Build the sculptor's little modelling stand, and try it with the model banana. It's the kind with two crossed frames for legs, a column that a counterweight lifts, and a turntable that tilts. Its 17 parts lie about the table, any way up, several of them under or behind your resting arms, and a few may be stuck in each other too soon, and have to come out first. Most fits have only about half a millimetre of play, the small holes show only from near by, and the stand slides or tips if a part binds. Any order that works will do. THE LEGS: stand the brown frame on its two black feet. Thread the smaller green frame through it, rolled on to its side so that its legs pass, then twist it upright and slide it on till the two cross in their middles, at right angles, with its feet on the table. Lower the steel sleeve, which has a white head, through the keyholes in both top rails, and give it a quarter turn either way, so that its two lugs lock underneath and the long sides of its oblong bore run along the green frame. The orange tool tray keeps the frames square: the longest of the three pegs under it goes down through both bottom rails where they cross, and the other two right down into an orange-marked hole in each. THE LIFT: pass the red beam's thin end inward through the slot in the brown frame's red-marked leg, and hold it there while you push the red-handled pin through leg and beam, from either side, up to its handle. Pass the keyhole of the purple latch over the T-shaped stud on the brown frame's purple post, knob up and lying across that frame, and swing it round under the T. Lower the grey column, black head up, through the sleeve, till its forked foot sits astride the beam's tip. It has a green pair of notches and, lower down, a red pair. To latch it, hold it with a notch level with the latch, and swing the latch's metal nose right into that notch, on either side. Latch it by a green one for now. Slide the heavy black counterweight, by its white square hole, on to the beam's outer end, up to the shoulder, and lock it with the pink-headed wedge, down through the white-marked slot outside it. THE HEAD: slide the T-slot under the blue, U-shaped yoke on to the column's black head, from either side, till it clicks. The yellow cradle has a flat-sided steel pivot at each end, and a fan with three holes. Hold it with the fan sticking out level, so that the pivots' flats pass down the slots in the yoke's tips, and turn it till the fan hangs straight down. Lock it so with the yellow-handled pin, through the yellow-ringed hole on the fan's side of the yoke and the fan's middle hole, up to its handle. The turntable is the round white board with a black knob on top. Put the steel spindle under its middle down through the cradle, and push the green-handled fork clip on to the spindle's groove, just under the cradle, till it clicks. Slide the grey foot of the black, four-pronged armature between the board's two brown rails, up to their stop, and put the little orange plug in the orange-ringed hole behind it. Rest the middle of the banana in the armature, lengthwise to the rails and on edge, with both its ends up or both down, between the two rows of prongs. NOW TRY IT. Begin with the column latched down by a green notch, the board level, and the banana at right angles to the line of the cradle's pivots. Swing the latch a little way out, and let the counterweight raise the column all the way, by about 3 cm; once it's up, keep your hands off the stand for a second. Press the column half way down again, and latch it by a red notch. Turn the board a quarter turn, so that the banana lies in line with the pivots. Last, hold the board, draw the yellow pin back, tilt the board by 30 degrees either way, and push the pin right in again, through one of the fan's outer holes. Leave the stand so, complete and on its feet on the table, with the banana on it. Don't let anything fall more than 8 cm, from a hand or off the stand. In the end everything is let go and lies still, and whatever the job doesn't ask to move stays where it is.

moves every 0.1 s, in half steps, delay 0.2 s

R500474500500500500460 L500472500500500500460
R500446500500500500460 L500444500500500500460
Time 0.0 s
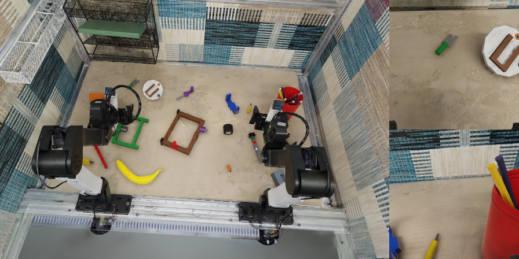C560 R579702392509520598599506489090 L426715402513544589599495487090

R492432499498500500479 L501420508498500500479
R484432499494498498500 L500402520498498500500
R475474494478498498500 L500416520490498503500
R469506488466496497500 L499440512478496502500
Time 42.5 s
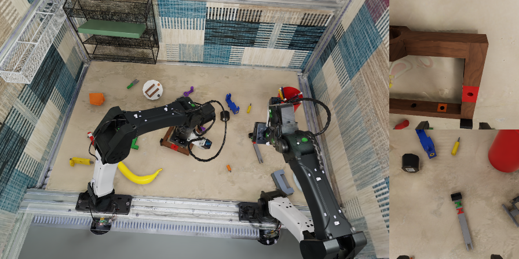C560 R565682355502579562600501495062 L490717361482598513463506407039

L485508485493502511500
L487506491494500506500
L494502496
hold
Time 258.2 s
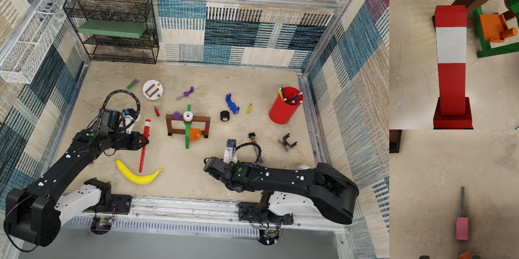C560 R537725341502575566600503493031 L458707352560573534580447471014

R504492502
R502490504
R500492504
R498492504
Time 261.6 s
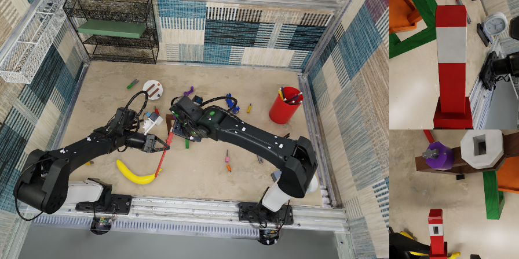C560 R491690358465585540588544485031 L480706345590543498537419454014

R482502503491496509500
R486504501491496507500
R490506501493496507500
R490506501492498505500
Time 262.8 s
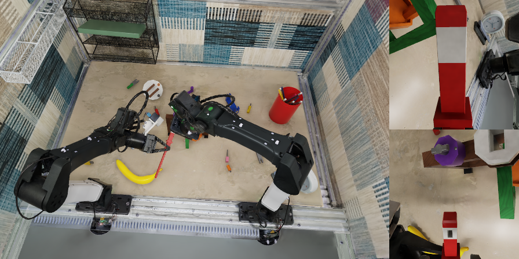C560 R488690358460585534587547483031 L481706345591542496535418455014

hold
hold
R495514508
R489526513500500498500
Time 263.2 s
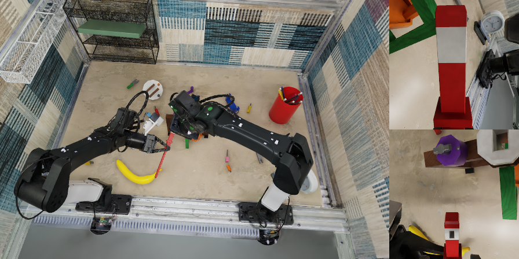C560 R487690358460585534586547483031 L481706345591542496536418455014

R487534515
R489536513
R491528509
R494524506
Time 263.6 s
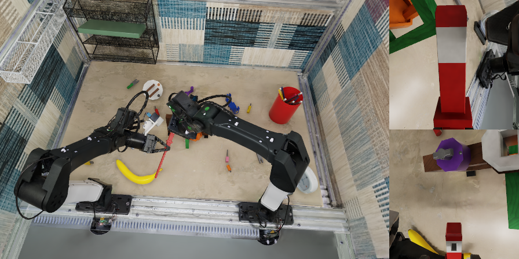C560 R486693360460585534586547483031 L481706345591542496536418455014

R496524504
R498528502
R500532502498498494500
R500534502498498494500
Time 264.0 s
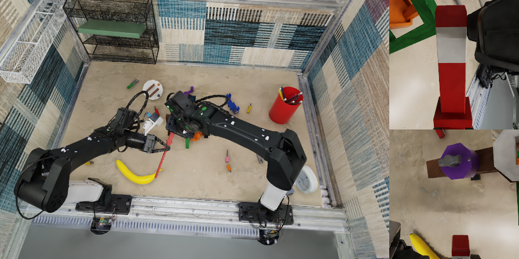C560 R484694362459584535586549483031 L481706345591542496536418455014

R500532500500498494500
R502528500 L500494500
R502524500 L502492500506502498490
R504524498 L502492500506502496490
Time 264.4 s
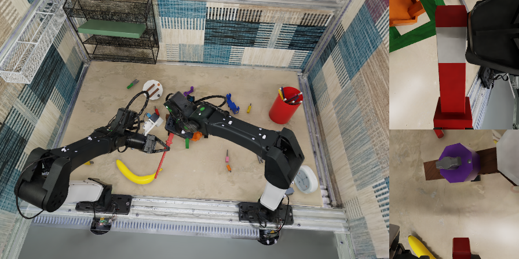C560 R483696363460585534586548483031 L480707345590543496538418457014

R504524498 L502492500506502496490
R504524500 L502492500506502496490
R504520498 L502490500506504496490
R504518498 L504488500506504496490
R506516498 L504488500506504496490
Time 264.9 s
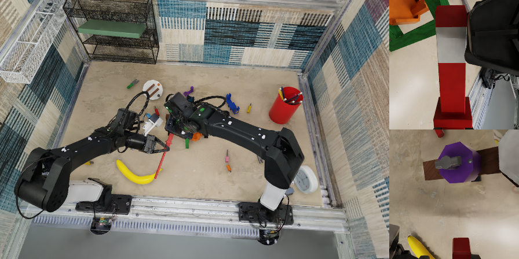C560 R483697363459584534586548484031 L480708345590544497539418458013

R508516499 L504488500506504494490
R508514499 L504486500506504494490
R508514497498500494500 L504486500506504494490
R508514497498500494500 L506486500506504494490
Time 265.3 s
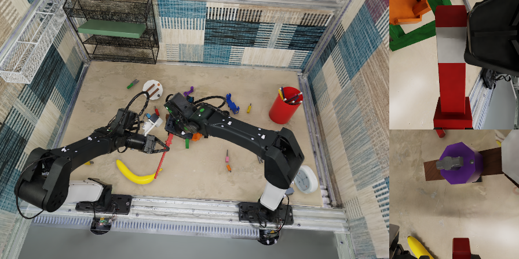C560 R482697363459584535586549484031 L480708345589545497539418458013

R508512497498502494500 L506486500506504494490
R508512497498502494500 L506486500506504494490
R508514497498502494500 L506488500506504494490
R508514497498502494500 L506488500506504496490
R508512497498502494500 L504488500506504496490
R506514500496500498500 L504488500506504496490
R502516502496500500500 L504488500506504496490
R502522500 L504488500506504496490
R502528500494498500500 L506488500504504496490
R502530498494498500500 L506488500506504494490
R504526498492498499500 L506486500506506494490
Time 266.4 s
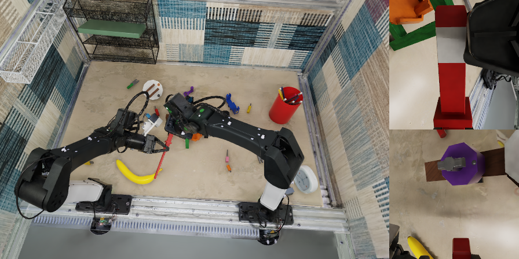C560 R482697363458584535586549485031 L479708345589545497540418459013

R504524500492498499500 L508484499506506494490
R504522500492500499500 L508484499507506493490
R504522500494500498500 L508484499507506493490
R506522500494500498500 L508484499506506494490
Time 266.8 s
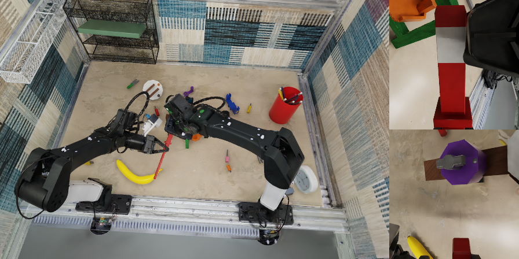C560 R482698363457583535586550486031 L479709345589546497541418459013

R504522500494500498500 L508484501506506494490
R506522500494500498500 L508484499506506494490
R504522500494500498500 L508484499506504494490
R504522500494500498500 L508484499506504494490
R504522500492500499500 L508484499506504494490
R504522500492500499500 L508484499506504494490
R504522500494500498500 L508484499506504494490
R504522500494500498500 L506484500506504494490
R504522500492500499469 L506484500506504494490
R504524500492500499469 L506484500505504492490
R494514500494498502487 L508484497503506492490
R498520496494498498500 L508482497503506492490
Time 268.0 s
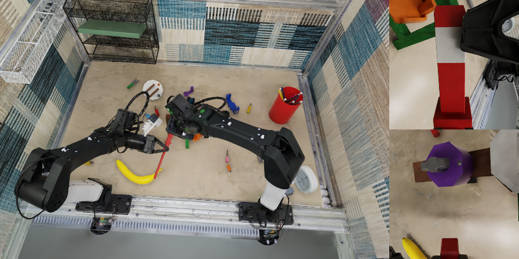C560 R483699363459584534586548485006 L479709345589546498541419458013

R498520496494498498500 L508484495501506492490
R500520496494498498500 L508484495501506492490
R500520496494498498500 L508484495501506492490
R500520496494498498500 L508484495501506492490
R500520496494500498500 L508484495501506492490
R498520496494500498500 L508484495501506492490
R500520496494500498500 L508484495501506492490
R500520496494500498500 L508484495501506492490
R500520498494500498500 L508484495501506492490
R500520498494500498500 L508484495501506492490
R500520498494500498500 L508484495501506492490
R498520496494498498500 L508484495501506492490
R500520496494500498500 L508484495501506492490
R500520496494500498500 L508484495501506492490
R500520496494500498500 L508484495501506492490
R500520496494500498529 L508484495501506492490
R500520496494500498529 L508484495501506492490
R500522496494500498520 L508484495501506492490
R514532495491502491500 L506484498501504492490
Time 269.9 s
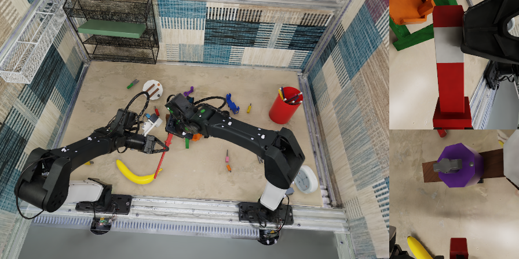C560 R482697363456583535585551486018 L479709345589546498541419457013

R514532495491502491500 L506484498501504492490
R514532495491502491500 L506484498499504492490
R514532495491502491500 L506484498499504492490
R514532497491502491500 L506484498499504492490
R514532495491502491500 L506484498499504492490
R514532495491502491500 L506484498499504492490
R514532495491502491500 L506484498499504492490
R514534495491502491500 L506486496499504492490
R514534495489502491500 L506486496499504492490
R514534495489502491500 L504486496499504492490
R513536493489502491500 L504488494500504494490
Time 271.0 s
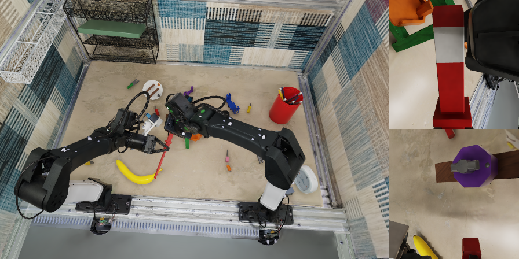C560 R481696364454582536584553487028 L479708345589546498541419457013

R513536493489500491500 L504488494500504494490
R513536493489500491500 L504488494500504494490
R513536493489500491500 L504488494500504494490
R513536493489500491500 L504488494500504494490
R513536493489502491500 L504488494500504494490
R513538493489502491500 L504490494500506494490
R513538493487502491500 L504490494500506494490
R513540491487502491500 L503492492498506494490
R513542491487500491500 L503492492498506494490
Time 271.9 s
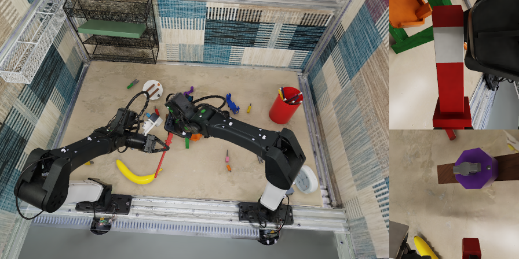C560 R481696364454581536584553488028 L480708346589546499541419457013

R513542489487500491500 L503494490498506494490
R513542489487500491500 L503494490498506494490
R513506489494500494500 L503494490498506494490
R511470489500500500500 L503494490498506494490
R522446480 L503496488496506494490
R532430467 L501502484492504495490
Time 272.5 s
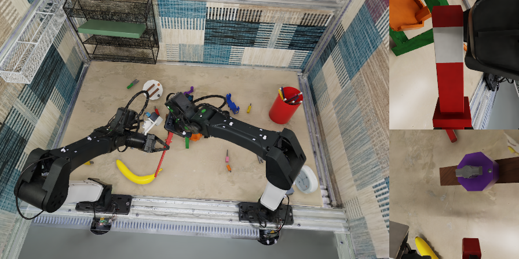C560 R481694364454580538584553488028 L480707346589545499540420455013

R528448470494498498500 L497514482484500499490
R522470474492498499500 L493528483477496508490
R517488481492500497500 L487542485473492514490
R513492483494500496500 L485544487471490516490
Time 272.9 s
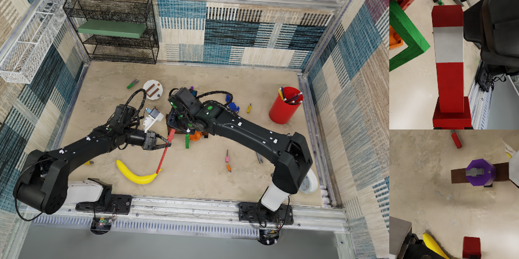C560 R484686363453579540583555489028 L482701347593537497529422445013

R511490485494500498500 L485544489473490516490
R509488487 L485542489475490516490
R505484490 L485542493479490516490
R500478496 L486542495481490516490
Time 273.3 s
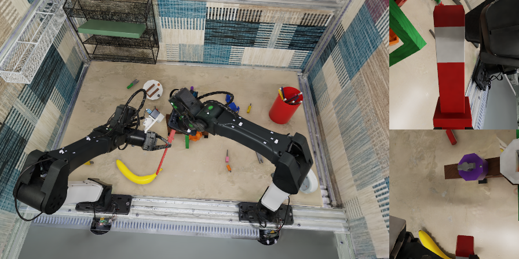C560 R485687362456581538585552487028 L482701346593536496529421447013

R494474500503500508500 L486544499481488518490
R490472503505500510500 L486542501485488515490
R490472503505498510500 L488534505489490515490
R492476503505498508500 L493522507497492510490
